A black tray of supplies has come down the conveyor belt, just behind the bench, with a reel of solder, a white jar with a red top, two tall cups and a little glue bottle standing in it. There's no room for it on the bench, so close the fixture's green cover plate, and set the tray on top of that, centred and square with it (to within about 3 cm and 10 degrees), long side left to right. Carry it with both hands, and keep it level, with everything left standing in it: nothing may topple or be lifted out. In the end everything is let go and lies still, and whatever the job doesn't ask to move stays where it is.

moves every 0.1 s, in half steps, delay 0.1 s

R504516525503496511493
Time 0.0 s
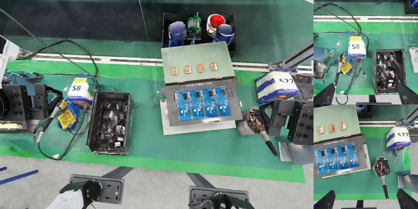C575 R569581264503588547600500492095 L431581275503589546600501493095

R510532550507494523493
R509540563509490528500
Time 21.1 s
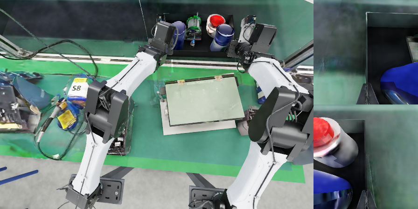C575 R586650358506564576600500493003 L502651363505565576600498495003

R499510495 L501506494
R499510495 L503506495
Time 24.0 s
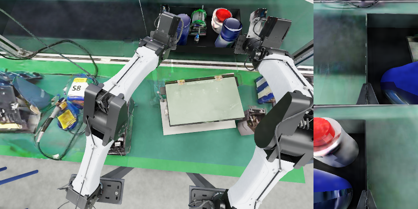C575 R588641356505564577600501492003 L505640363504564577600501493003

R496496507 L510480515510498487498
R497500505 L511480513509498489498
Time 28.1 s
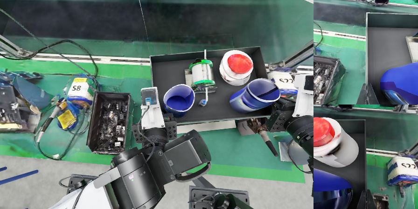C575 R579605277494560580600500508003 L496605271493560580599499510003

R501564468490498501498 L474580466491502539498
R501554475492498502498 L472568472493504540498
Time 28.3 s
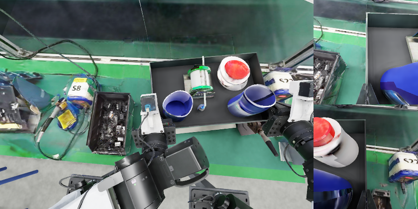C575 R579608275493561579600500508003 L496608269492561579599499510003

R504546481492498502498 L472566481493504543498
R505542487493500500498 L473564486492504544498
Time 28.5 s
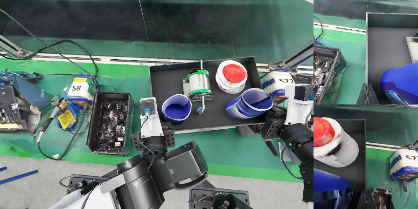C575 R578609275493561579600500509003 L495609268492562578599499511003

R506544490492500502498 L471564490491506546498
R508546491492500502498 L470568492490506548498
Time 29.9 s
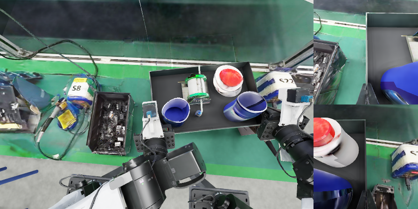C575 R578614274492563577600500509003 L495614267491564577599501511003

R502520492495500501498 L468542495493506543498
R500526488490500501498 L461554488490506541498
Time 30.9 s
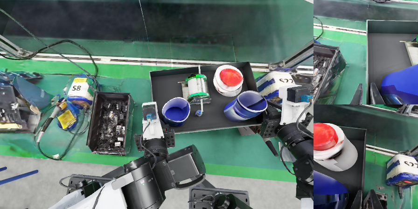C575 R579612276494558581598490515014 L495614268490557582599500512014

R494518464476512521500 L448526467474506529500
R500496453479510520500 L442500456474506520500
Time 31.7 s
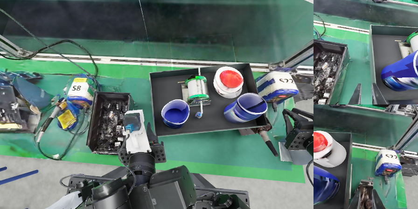C575 R589600267501559581599491505020 L491602258499561579599492508020

R472482434484490523533 L443472431484496507533
R462496450486490524518 L445486451487496511517
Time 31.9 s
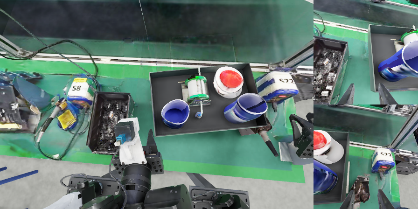C575 R591596263503560580599489505045 L490598254502562578599488507046

R455510466485490526500 L448498469487496513500
R453520477486490527500 L453506481490496517500
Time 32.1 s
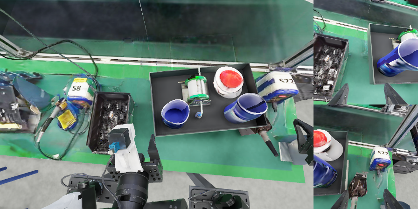C575 R592594260503560580599489505054 L489596251503563578599486508054

R455518482487492525500 L461506484490498517500
R461512484488494523500 L463508485490500517500
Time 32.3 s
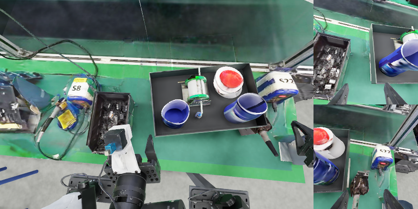C575 R591595260501561579599490506054 L488596251502563578598485509054

R463510485491494523500 L465506484490500517500
R464512486489496522500 L469506486491502515500
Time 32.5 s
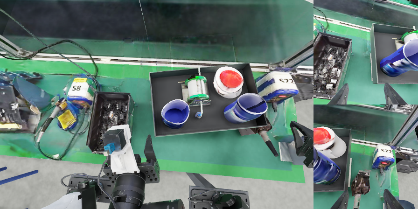C575 R591595260499562579599492507054 L487596250501563578599487510054

R469516486490498520500 L473506486492502514500
R476514486491498515500 L479508488491502511500
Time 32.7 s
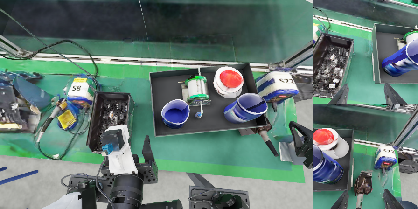C575 R589595259497562578599494509054 L486596250500564577599488510054

R481512489493500512500 L485508491492502509500
R488508493495500509500 L491506495494500506500
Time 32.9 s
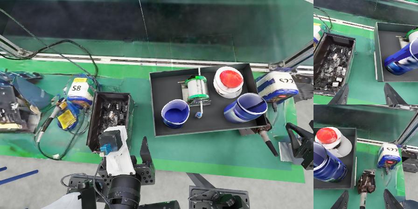C575 R588596259494563577600498509054 L484596249498565576599491510054

R494506494 L495504497
R497502498
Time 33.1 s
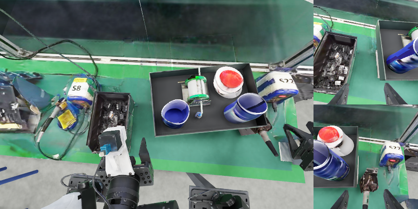C575 R587596258493564576600500509054 L484597249498566575599493510054

R500500500
hold
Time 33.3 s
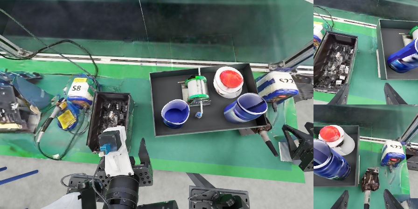C575 R586597258492565576600501509054 L483597248497567575599493510054

hold
hold
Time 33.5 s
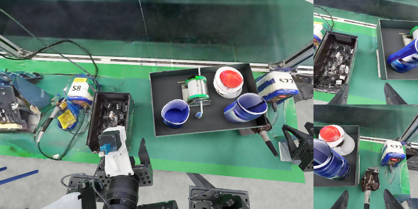C575 R586597258492565576600501509054 L483597248497567575599493510054

hold
hold
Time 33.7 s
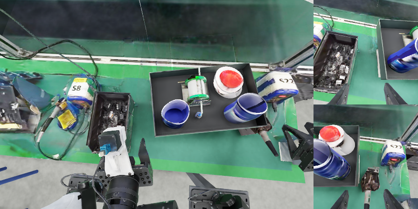C575 R586597258492565576600501509054 L483597248497567575599493510054

hold
hold
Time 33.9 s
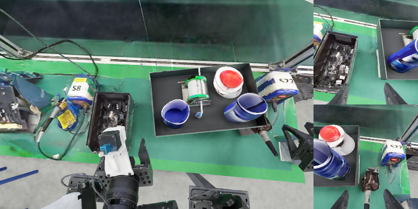C575 R586597258492565576600501509054 L483597248497567575599493510054

hold
hold
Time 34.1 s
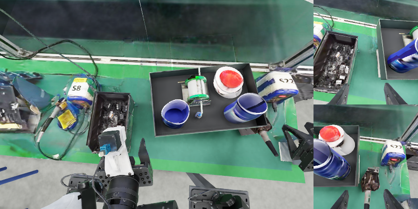C575 R586597258492565576600501509054 L483597248497567575599493510054

hold
hold
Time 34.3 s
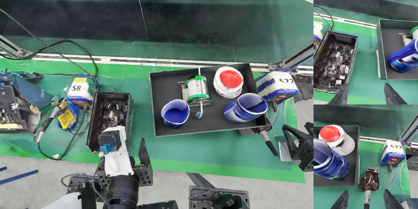C575 R586597258492565576600501509054 L483597248497567575599493510054

hold
hold
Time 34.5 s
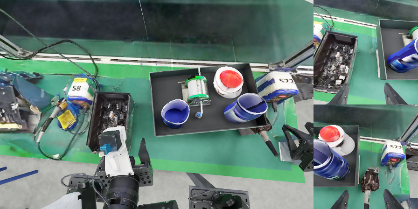C575 R586597258492565576600501509054 L483597248497567575599493510054

done
